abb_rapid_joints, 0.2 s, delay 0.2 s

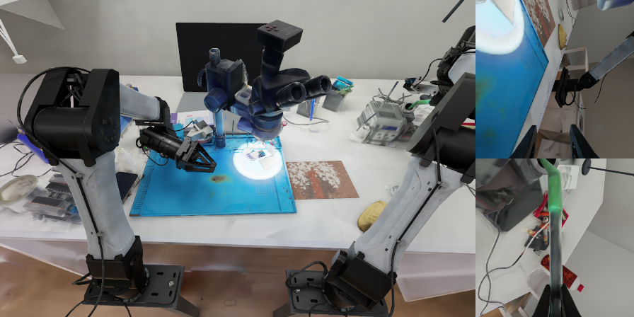R joints -35 128 124 -38 24 -88, 452 -629 220, 32 -72 -61, 52 -41 75, 11. L joints 0 115 72 -85 65 54, 264 75 118, -26 -90 -34, -32 -25 91, 36. Camera -79 -11 546, 66 2 -75, 3 -100 0
T_ROB_R: MoveAbsJ [-34.7,127.6,123.9,-38.4,24.3,-88.0], vmax, fine, tool0;
T_ROB_R: g_MoveTo 11.3;
T_ROB_L: MoveAbsJ [-0.5,115.4,72.4,-84.5,65.1,54.3], vmax, fine, tool0;
T_ROB_L: g_MoveTo 35.7;

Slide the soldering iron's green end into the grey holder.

T_ROB_R: MoveAbsJ [-34.4,128.5,123.3,-37.2,24.9,-88.2], vmax, fine, tool0;
T_ROB_R: g_MoveTo 0.0;
T_ROB_L: g_MoveTo 35.6;
